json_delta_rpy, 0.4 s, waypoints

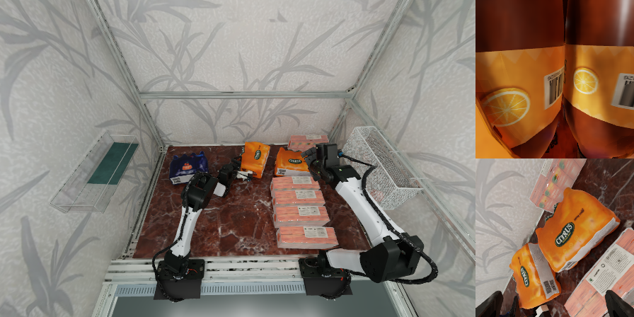R 382 -274 267, 75 -7 -65, -60 -48 -64, 92. L 543 45 58, 88 -43 -20, -18 9 -98, 89. Camera -116 57 901, 64 0 -77, -1 -100 -1

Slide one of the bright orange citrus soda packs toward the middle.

{"right": {"position": {"x": -0.1, "y": 0.0, "z": -0.1}, "grip": 1.00}, "left": {"position": {"x": -43.3, "y": 58.9, "z": -14.3}, "rotation": {"roll": 2.7, "pitch": 2.6, "yaw": 10.0}, "grip": 0.52}}
